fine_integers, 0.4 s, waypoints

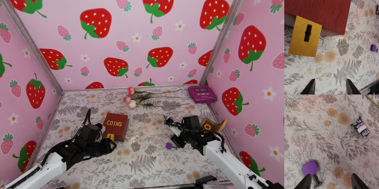R 266 -228 98, 53 25 -81, 66 -72 21, 60. L 216 117 118, 35 -49 -80, 0 -85 52, 45. Camera -75 -23 810, 68 -5 -73, -7 -100 0
26615,-22838,9827,-27315,-11613,-9528,6026,21569,11708,11794,25607,1237,4571,4468

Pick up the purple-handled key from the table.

23747,-20686,4830,-22987,-15665,-5888,4974,22288,-1073,10390,22778,1663,429,2989
